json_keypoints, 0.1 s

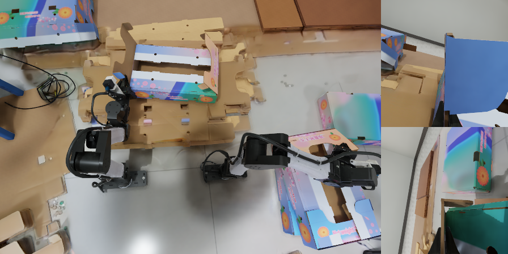R 26 -659 239, 68 -64 -36, -50 -5 -86, 3. L 399 185 225, 99 -10 13, -14 -94 30, 3. Camera -151 -29 1017, 36 -6 -93, -8 -100 3
{"right": {"points": [-55.2, -581.6, 281.8, 32.0, -658.2, 249.1, 20.4, -659.4, 229.2]}, "left": {"points": [280.4, 197.6, 210.1, 397.2, 174.5, 228.8, 400.3, 196.2, 221.9]}}

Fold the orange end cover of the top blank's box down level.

{"right": {"points": [-53.9, -586.3, 272.4, 36.6, -659.0, 240.1, 27.0, -660.3, 222.6]}, "left": {"points": [280.1, 198.0, 213.9, 397.4, 177.3, 231.7, 400.0, 196.2, 225.8]}}
